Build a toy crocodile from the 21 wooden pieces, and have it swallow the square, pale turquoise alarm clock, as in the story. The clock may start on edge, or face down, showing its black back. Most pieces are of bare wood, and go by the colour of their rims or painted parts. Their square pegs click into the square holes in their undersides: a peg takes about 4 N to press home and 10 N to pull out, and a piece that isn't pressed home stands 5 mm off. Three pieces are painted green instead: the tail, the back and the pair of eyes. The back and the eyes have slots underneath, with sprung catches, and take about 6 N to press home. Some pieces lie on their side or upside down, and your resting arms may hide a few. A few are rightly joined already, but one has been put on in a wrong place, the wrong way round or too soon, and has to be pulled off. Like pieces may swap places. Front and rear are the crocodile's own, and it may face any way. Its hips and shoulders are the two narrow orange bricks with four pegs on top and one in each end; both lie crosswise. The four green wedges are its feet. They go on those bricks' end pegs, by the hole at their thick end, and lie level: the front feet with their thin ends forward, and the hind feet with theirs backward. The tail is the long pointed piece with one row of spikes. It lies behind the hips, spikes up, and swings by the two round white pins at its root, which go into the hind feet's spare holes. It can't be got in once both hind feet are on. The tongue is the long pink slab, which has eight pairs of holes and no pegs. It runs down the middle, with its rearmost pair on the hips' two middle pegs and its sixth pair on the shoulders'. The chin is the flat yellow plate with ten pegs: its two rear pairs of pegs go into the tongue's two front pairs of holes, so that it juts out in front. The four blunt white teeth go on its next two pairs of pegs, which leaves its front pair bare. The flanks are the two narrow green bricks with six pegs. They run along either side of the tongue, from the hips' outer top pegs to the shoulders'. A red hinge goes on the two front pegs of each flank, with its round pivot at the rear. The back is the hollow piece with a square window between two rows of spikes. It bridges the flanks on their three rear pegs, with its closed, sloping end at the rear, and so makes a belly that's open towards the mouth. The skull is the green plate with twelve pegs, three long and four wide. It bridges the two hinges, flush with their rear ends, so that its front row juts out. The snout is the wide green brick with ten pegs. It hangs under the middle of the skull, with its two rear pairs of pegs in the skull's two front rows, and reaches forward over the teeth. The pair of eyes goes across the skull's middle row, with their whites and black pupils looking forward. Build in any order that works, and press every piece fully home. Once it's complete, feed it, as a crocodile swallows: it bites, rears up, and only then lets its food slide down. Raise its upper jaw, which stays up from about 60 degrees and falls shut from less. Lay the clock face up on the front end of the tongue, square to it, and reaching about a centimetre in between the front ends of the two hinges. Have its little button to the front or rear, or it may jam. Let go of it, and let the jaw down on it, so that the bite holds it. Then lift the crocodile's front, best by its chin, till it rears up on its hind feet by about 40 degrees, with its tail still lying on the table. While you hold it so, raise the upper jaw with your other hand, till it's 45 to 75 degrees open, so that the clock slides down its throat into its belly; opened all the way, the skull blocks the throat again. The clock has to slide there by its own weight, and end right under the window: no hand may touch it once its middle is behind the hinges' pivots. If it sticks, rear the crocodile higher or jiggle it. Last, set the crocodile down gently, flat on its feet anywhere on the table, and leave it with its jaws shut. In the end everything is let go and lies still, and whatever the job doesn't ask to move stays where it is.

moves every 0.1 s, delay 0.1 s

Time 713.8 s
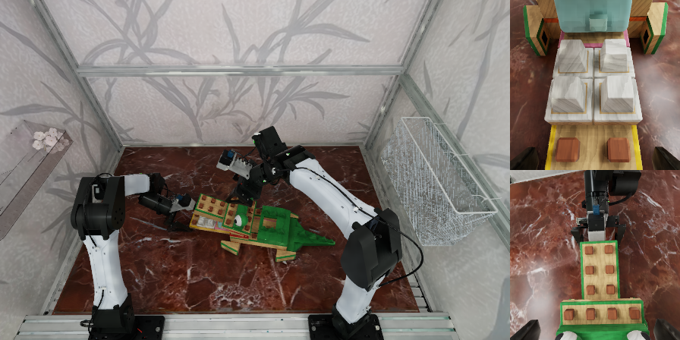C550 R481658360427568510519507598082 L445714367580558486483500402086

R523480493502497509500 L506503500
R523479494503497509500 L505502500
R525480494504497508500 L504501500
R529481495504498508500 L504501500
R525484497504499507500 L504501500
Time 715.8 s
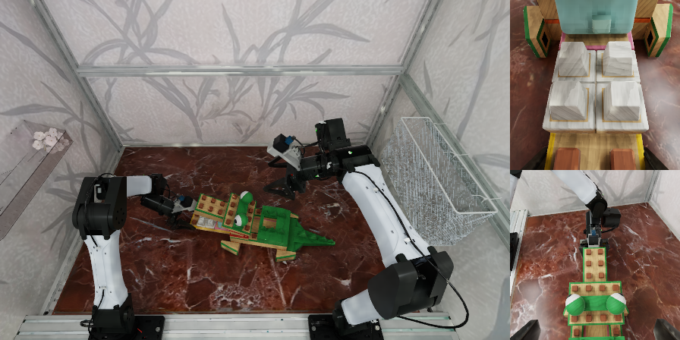C550 R507637356413547516519501598082 L447715367581557487484500401063

R501497500 L500500500500501500495
R501497501 L500500500500501500495
L500500500500501500505
hold
R499502501
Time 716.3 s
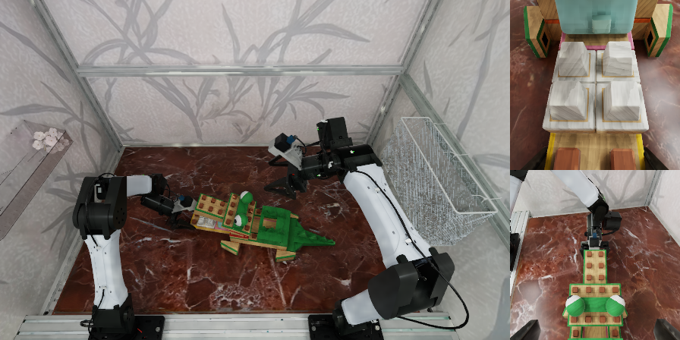C550 R507635356412546516518500598082 L447715367581557486483500401063

R499503502
R500503502
R500504502
R500503502
R500502501
hold
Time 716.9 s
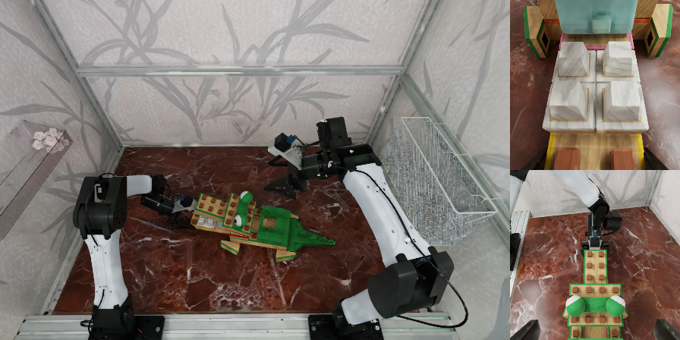C550 R507636356412546516518500598082 L447715367581557486483500401063

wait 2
L500496499
L501493499
L502483499
L503472499
L505459498
L508447497
L511437495
L513429493
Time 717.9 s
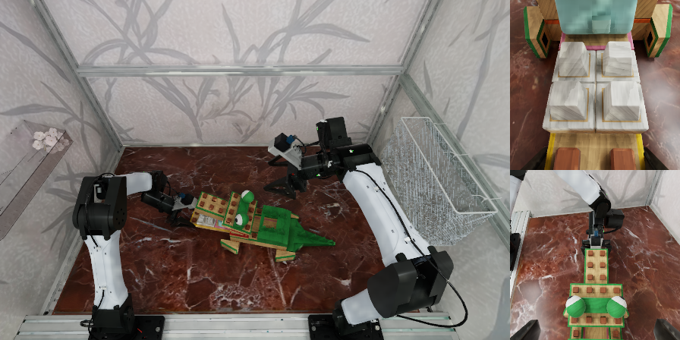C550 R507636356412546516518500598082 L447713368580559486482500402063

L517425492499498496500
L520425492499498495500
L523424492499497494500
L526423493499498493500
L529423492499498491500
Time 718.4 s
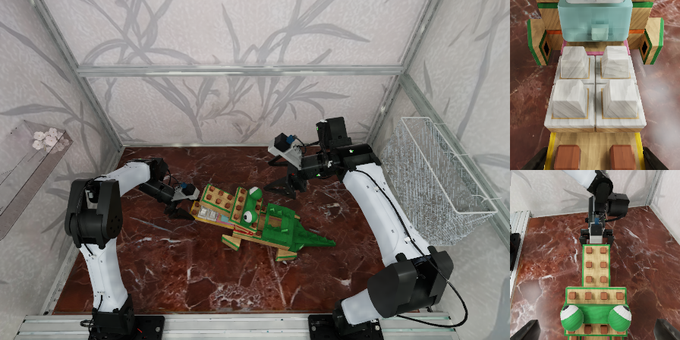C550 R507636356412546516518500598082 L449699367576563484481499402063

L531423490499498491500
L526435489499497490500
L528433488499497489500
L531430488499497488500
L536425488499497488500
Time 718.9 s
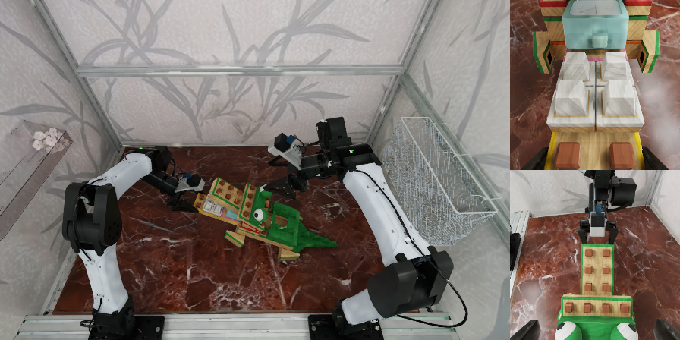C550 R507636356412546516518500598082 L455686367574566484480499402063

L532432488499497488500
L532432487498496487500
L533432487498496487500
L537428487499497487500
L532435488499496487500
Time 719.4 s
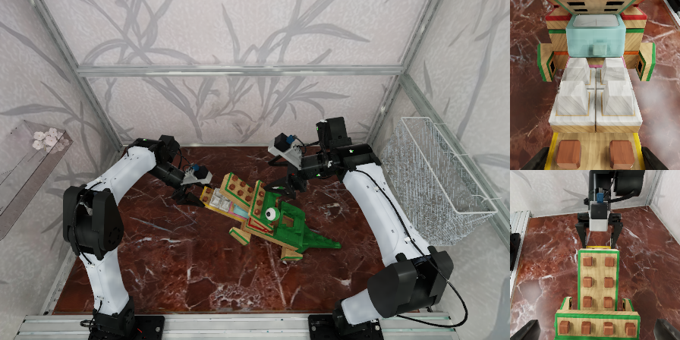C550 R507636356412546516518500598082 L462675366573566484479499402063

L530439488499496487500
L527443488498496487500
L525445490499497487500
L524448490499497487500
L519455491499497487500
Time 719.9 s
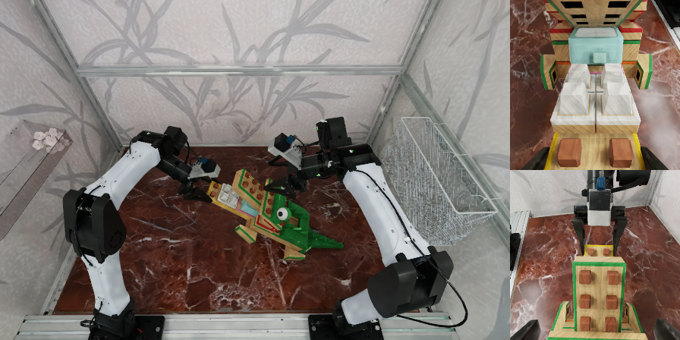C550 R507636356412546516518500598082 L468668365573566484480499402063

L516459492499497487500
L515460492499497487500
L515460492499497487500
L515460492499497487500
L515460492499497487500
L514461493499497487500
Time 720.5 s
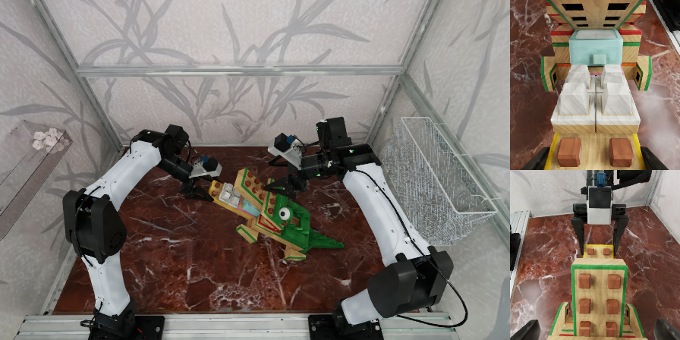C550 R507636356412546516518500598082 L470666364574566484480499402063

L511466494499497488500
L507472497499498488500
L503478499499499490500
L501484500500500492500
L500489501500500494500
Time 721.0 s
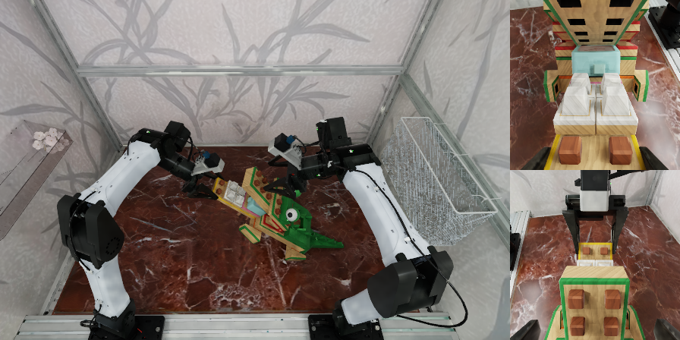C550 R507636356412546516518500598082 L474659362578561485482499402063

L498493501500500496500
L497495501
L497497501
L498499501
L498501501
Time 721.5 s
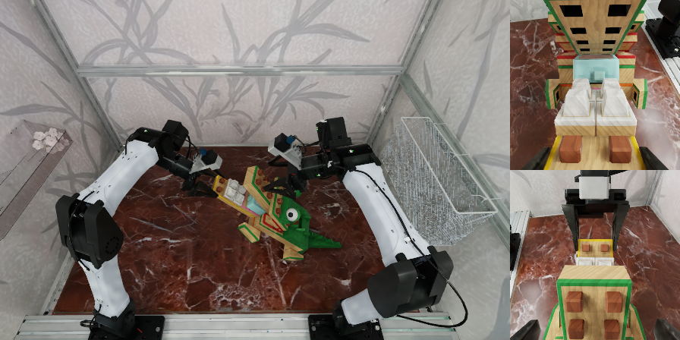C550 R507636356412546516518500598082 L474657362581557484481499402063

L499502501
L499502501
L499502501
L499502501
L499502501
L499502501
L499502501
L499502501
R495503501 L499502501
R490505501 L499502501
R481510502499500498500 L499502501
R474512503 L499502501
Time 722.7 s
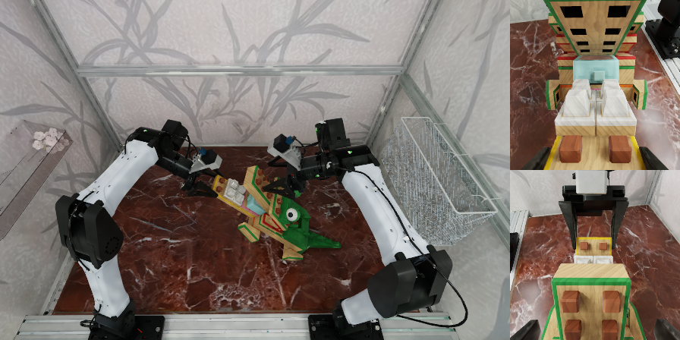C550 R506638357413546516518500598082 L474656362581556484481499402063

R472512504499501498500 L499502501
R475514507498503498500 L499502501
R482510509499504499500 L499502501
R486508509499503499500 L499502501
R491506508 L499502501
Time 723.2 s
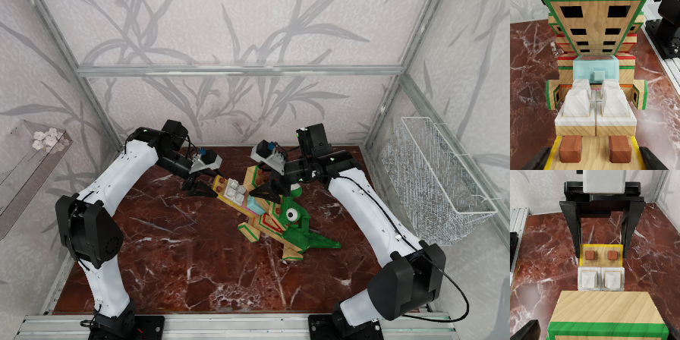C550 R497641356414548515517501599082 L474656362581556484481499402063

R494504506 L499502501
R496503504 L499501501
R496503503 L499501501
R496503502499501500495 L499502501
R496503502499501500495 L499501501
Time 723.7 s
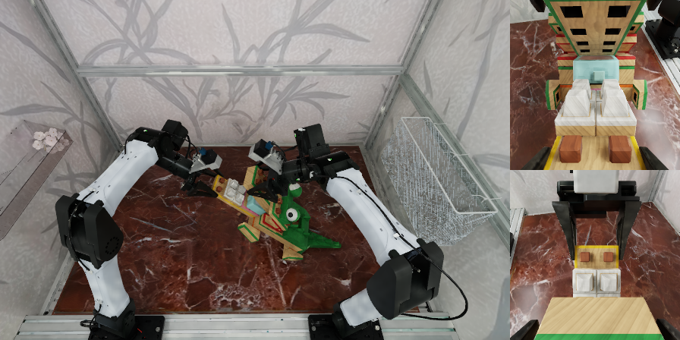C550 R496642357414548516519500598081 L474656362581556484481499402063

R497503502499500500495
R498502501499500499495 L499501501
R499501501499500499495 L499501501
R500499500500500500495 L499502501
R500497499500500500495 L499502501
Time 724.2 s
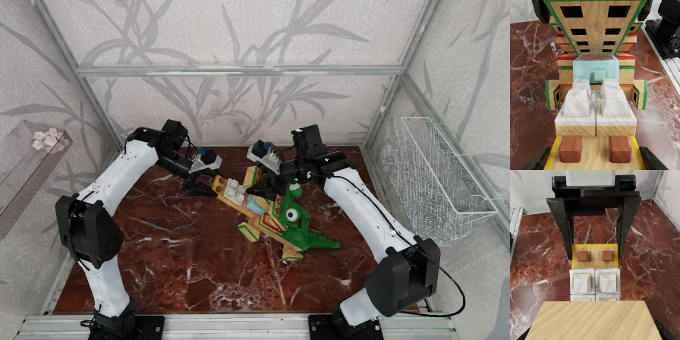C550 R496644358414549516519502598072 L474656362581556484481499402063

R500496499501500500495
R500497499501500500495 L499502501
R500496499501500500495 L499502501
R501496500501500501495
R501496500501500501495
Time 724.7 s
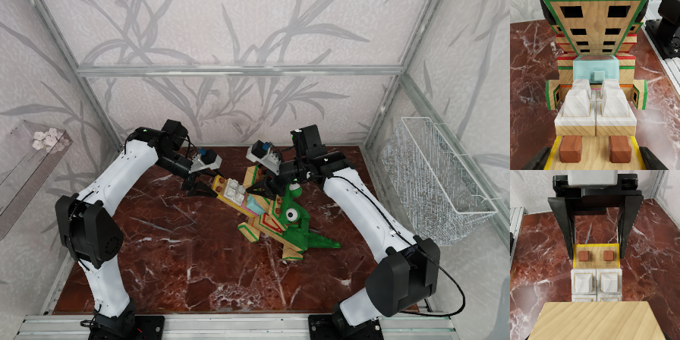C550 R495644358414549515519502598064 L474656362581556484481499402063

R501496501501500501495
R500496500501500501495
R500496500501500501495
R502495499501500501508
R505494499
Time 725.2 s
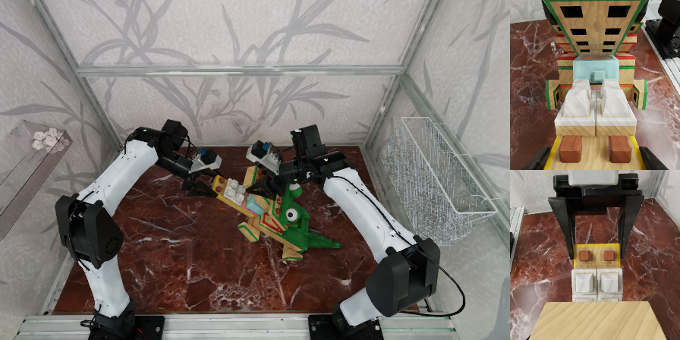C550 R495644358414549515519502598063 L474656362581556484481499402063

R512490498502500504500
R519486496502500506500
R527482494502500508500
R532482493503500509500
R535484492502500509500
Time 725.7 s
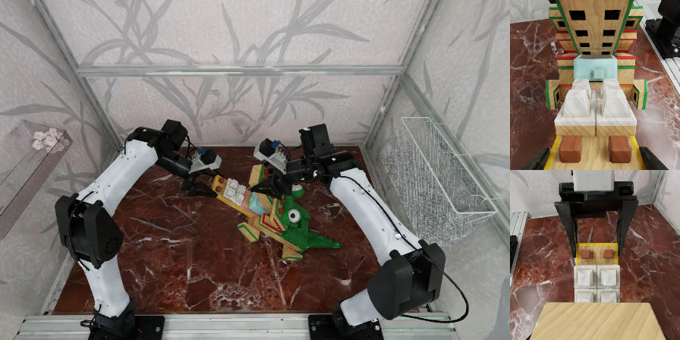C550 R500641357412545515518502598063 L474656362581556484481500402063

R535487492502500509500
R525491494502500507500
R522494494502500507500
R520495494502500506500
R521496494501500506500
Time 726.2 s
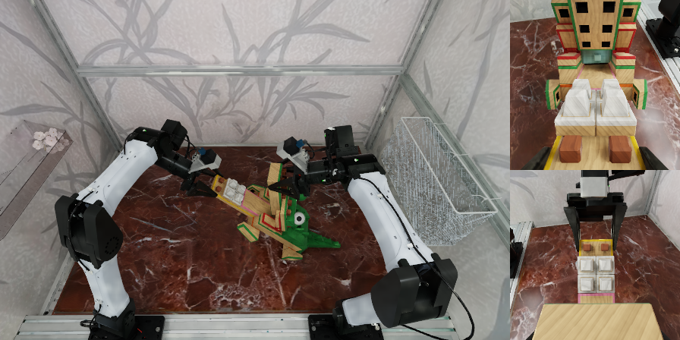C550 R510637355409537516518502598063 L474656362581557485482499402063

R517497495501500505500
R514498495501500505500
R513498495501500505500
R513498495500500505500
R513499495500500504500
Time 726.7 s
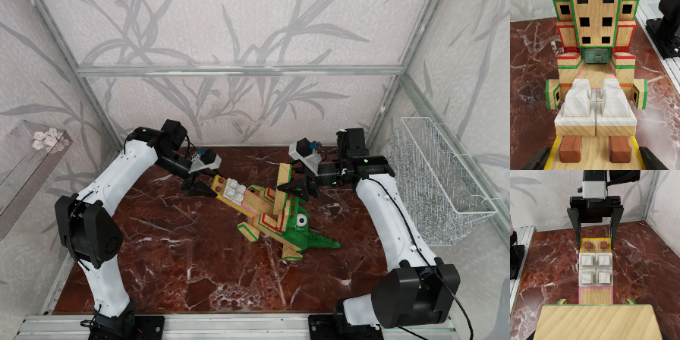C550 R516636354407533517518501598063 L474656362581557485482499402063

R511499496500500504500
R510499496500500504500
R509499496500500504500
R507499497500500504500
R506499497500500503500
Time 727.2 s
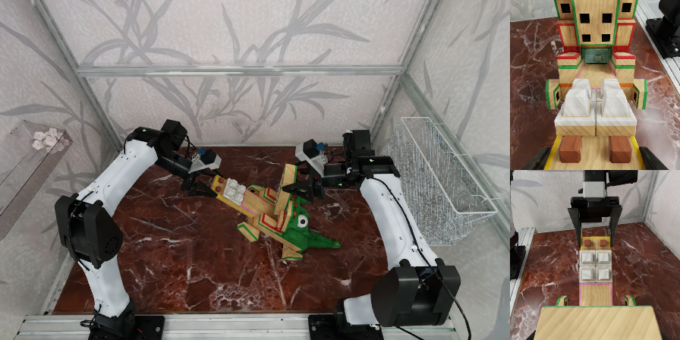C550 R518636354407531517519501598063 L474656362581557485482499402063

R505499497500500503500
R504499498500500503500
R503499498500500503500
R503499498
R503499498
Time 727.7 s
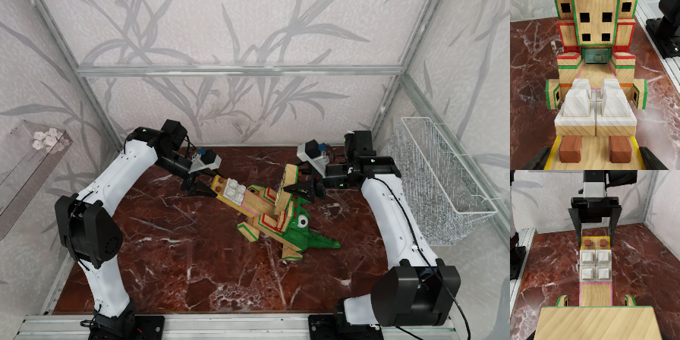C550 R519636353406530518519501598063 L474656362581557485482499402063

R502499498
hold
hold
hold
hold
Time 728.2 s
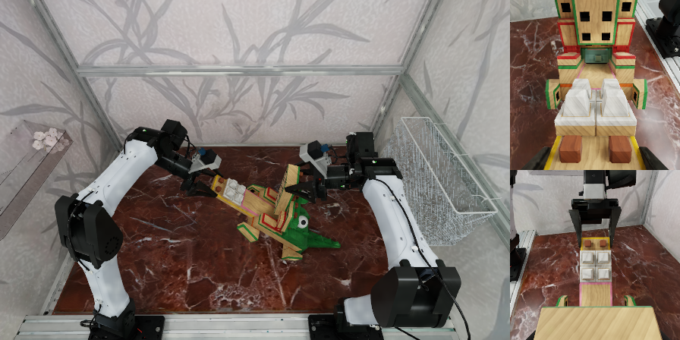C550 R520636353406529518519501598063 L474656362581557485482500402063

R496499500499499500500
R492499501499499499500
R482500503499500496500
R472500505498500494500
R462504507498500491500
R457507509497500490500
R454513510497501488500
R453517511496501488500
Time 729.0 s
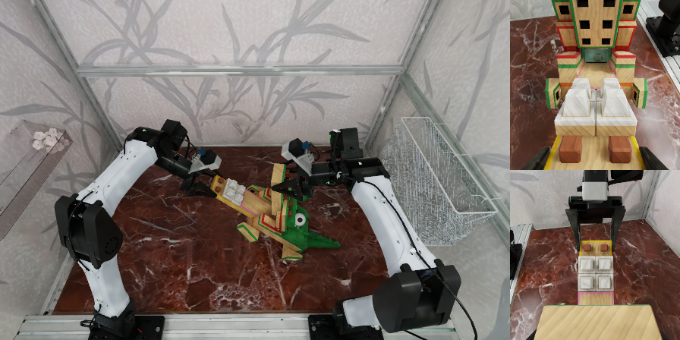C550 R510637355409536517519500598063 L473656362580557485481500402063

R455522511496501488500
R458526511496501488500
R464527509497501489500
R469528508497501489500
R477524506497501491500
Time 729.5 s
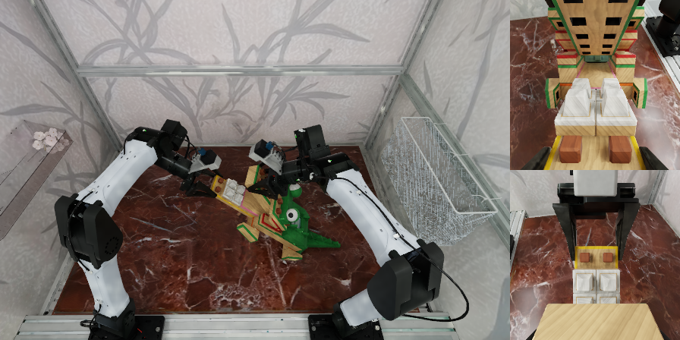C550 R495642358413547516518500598063 L473656362580558485482499402063

R483521505497501492500
R488517504498501494500
R491515504498501495500
R492514503498501495520
R493513503498501495520
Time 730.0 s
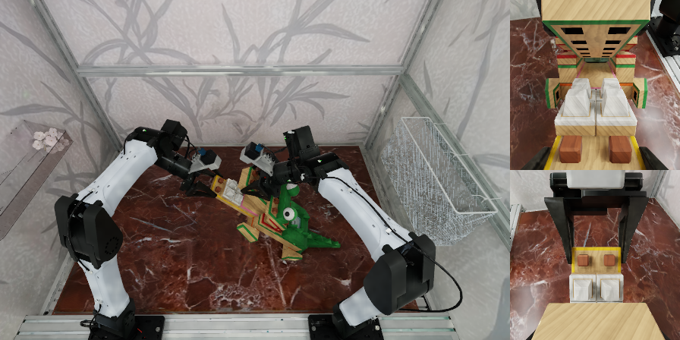C550 R492645358415551516519500598067 L473656362580558485482499402063

R493513504498501495512
R495513505499501495500
R496512504499501496500
R498507503
R502501500
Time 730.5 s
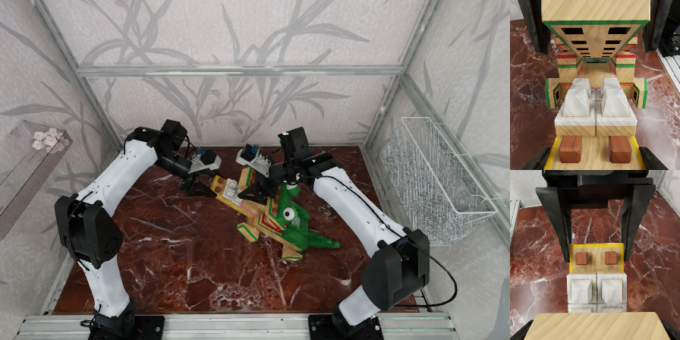C550 R490648359417554515519502598082 L473656362580558485482499402063

R505498498499500499500
R510494495
R516490494
R522486491499498500500
R528482489499498500500
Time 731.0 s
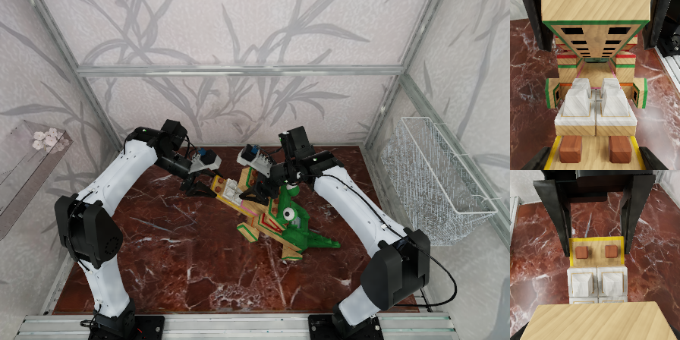C550 R491649358418556514520504598082 L473656362580558485482499402063

R534468488502497501500
R538459487504496502500
R542454484505495503500
R544454481504495504500
R529472479500495504500
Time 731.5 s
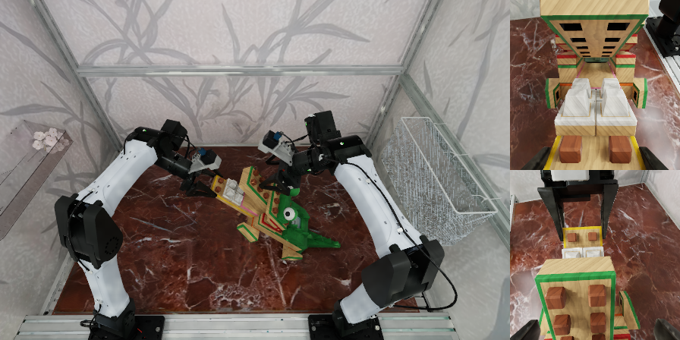C550 R507637360420557519524500597082 L473656362580558485482499402063

R513488478498494503500
R501500482496494503500
R498499486497494503500
R498498489499495503500
R498497491499496504500
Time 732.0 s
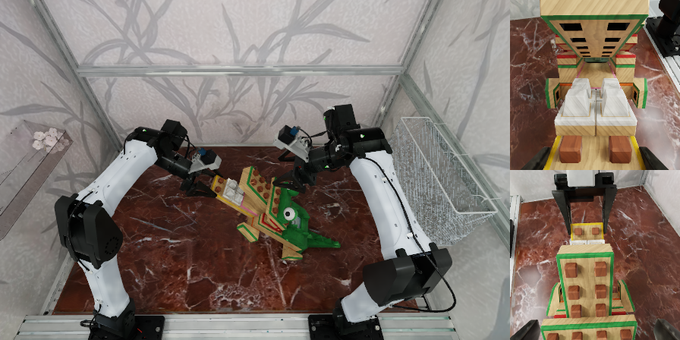C550 R513632357420557518523501597082 L473656362580558485482499402063

R498497494500497503500
R499498496
R499499497
hold
hold
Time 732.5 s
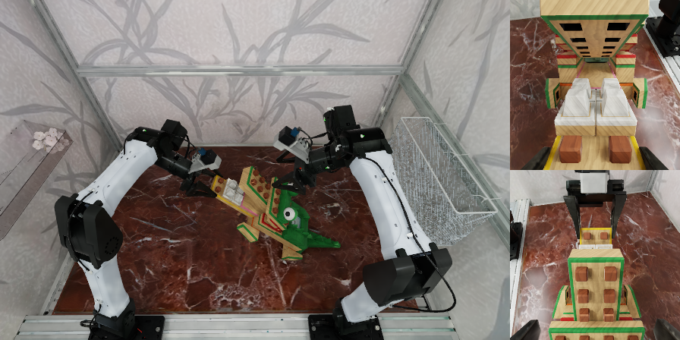C550 R512631355417554515518502598082 L473656362580557485482499402063

hold
hold
hold
hold
hold
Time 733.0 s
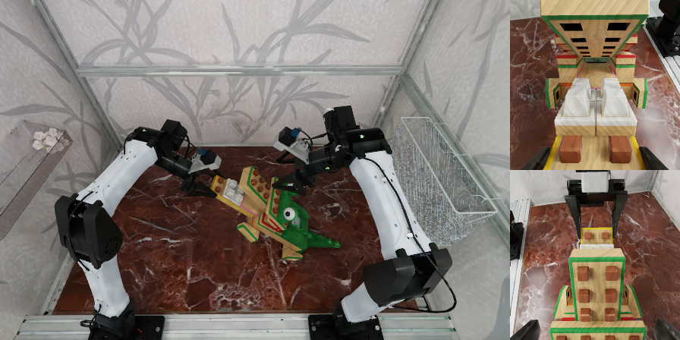C550 R512631354417554514518502598082 L473656362580557485482499402063

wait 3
L498502501
L496505501
L489513502
L483520503
L477528504
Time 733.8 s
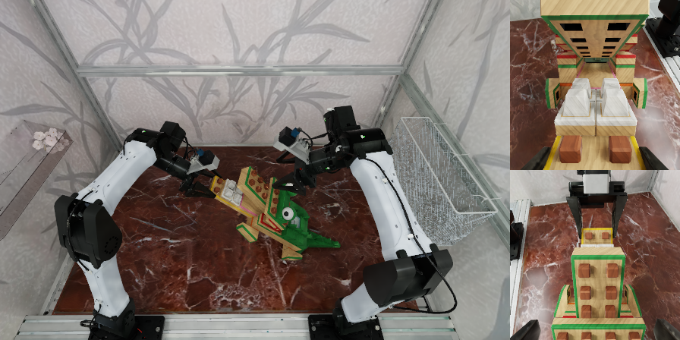C550 R512631354417554514518502598082 L472658362582555484482499402063

L473535505501500503500
L470541505501499505500
L468546506502500507500
L468549507502500509500
L469551508502500509500
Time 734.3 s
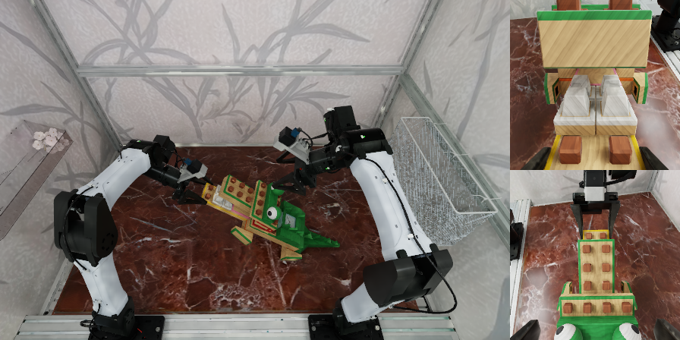C550 R512631354417554514518502598082 L464668363585550484482499402063

L471553508502500509500
L472554508502501509500
L474554508502501508500
L476554507502501508500
L478553505502501508500
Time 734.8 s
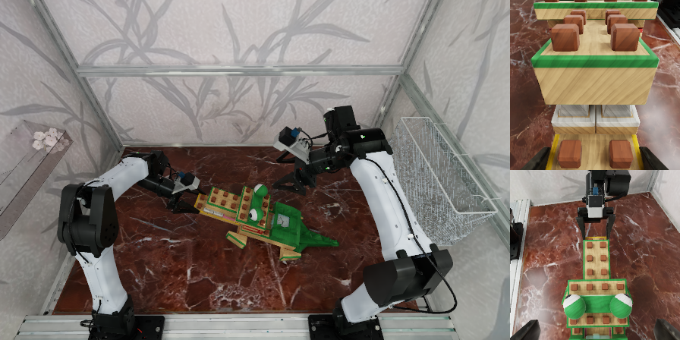C550 R512631354417554515518501598082 L456685365584552485483499401063

L479551505502501507500
L482549504502501506500
L484544504502501506500
L487534504502501506500
L489527504502502506500
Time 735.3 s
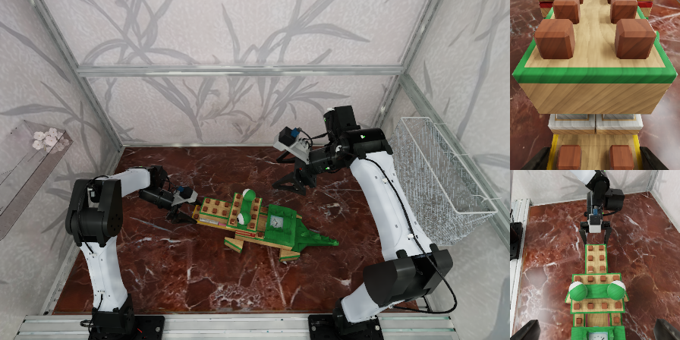C550 R512631354417554515518501598082 L451703366583553485483499401063

L490522503502501505500
L490520502501501504500
L491518501501501504500
L491515502501501504500
L491511501501501504500
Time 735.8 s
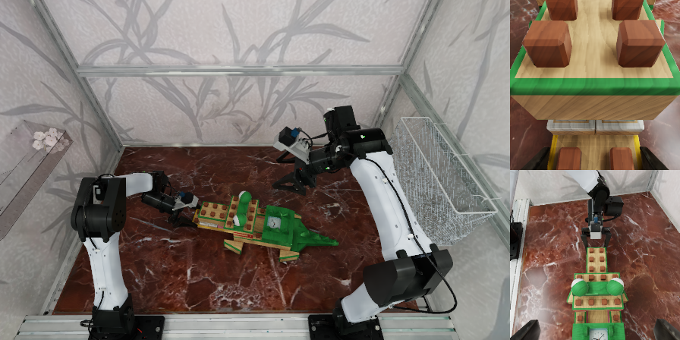C550 R512631354417554515519501598082 L450710366583554485483499401063

L492508501501501504500
L492508501501501504500
L492510501501501504500
L492511501501501504500
L491512501501501504500
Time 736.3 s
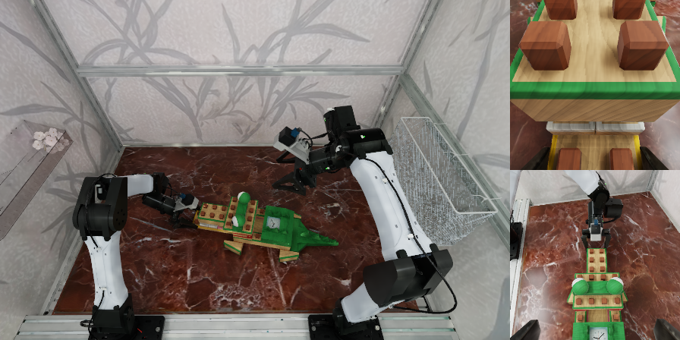C550 R512631354417554515519501598082 L450712367583554485483499401063

L492510500501501504500
L492509500501501504500
L492507500501501504500
L492506500501501504500
L492506500501501504500
